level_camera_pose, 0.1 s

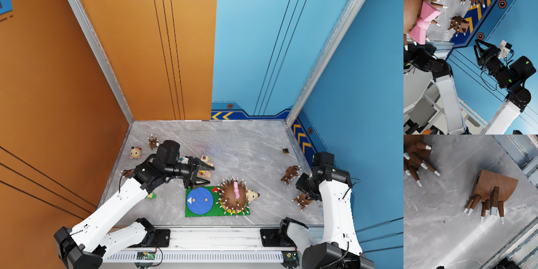R 452 717 280, 23 96 16, 72 -6 -69, 38. L 26 579 287, 93 38 4, 30 -78 56, 56. Camera 884, 0 76 65, 100 1 0
R613679320523596516572494431038 L506645322593538504530422556056

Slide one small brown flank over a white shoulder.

R619681318527594519565497424037 L506645322593538504530422556055
